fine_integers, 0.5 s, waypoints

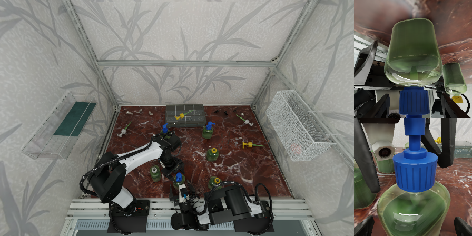R 108 52 45, 96 26 -9, 26 -96 -3, 92. L 126 54 111, -38 -45 -81, 76 -65 0, 59. Camera -115 56 886, 64 1 -77, 1 -100 -1
10818,5228,4484,-21652,-2613,-19743,9183,12612,5429,11066,25139,11504,-8172,5947

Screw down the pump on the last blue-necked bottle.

10916,5054,4588,-21631,-2589,-19736,9172,13320,8533,15188,25839,11274,-8129,5986
